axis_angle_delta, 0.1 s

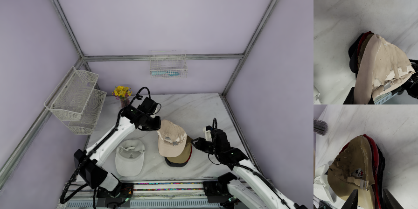R 223 -169 128, 52 50 -69, -6 -78 -62, 35. L 276 54 236, 23 -45 -87, -14 -89 42, 12. Camera -92 58 883, 64 0 -77, -1 -100 -1

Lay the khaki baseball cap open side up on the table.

right position: 1.7 0.8 -1.3; rotation: 0.23 -0.65 -0.73 2.1; gripper: 3.5
left position: 0.0 0.0 0.0; gripper: 0.0
